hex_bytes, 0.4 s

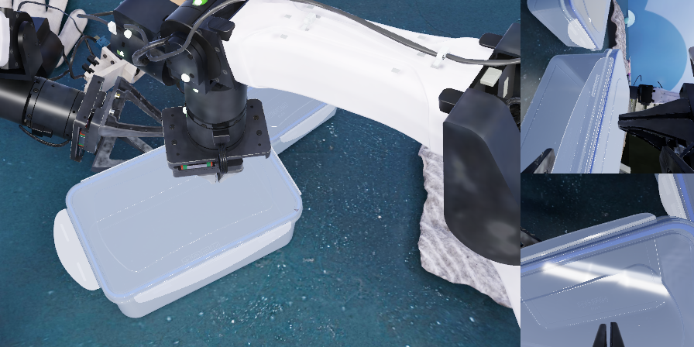R -48 631 370, -7 100 3, 98 6 18, 0. L -116 634 409, 93 31 -19, 29 -95 -13, 78. Camera 731, 0 86 50, 100 0 0

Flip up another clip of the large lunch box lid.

7F58067F97EE7F47FEFFF7F38207DA86A7AC79C24F
